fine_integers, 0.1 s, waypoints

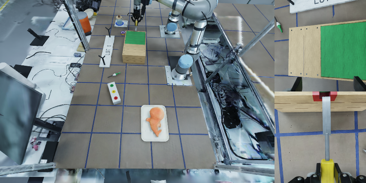R 450 -310 131, 1 9 -100, 100 -3 0, 22. L 405 -38 357, 22 29 -93, -3 -95 -30, 85. Camera 455 1131 1014, -2 -48 -87, -100 -1 3
44983,-31013,13132,-22135,-21459,-1004,2191,40472,-3758,35718,-28196,901,-3127,8452

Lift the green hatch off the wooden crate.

44849,-30210,11444,-22139,-21430,-999,33,40452,-3753,35720,-28172,952,-3137,8460
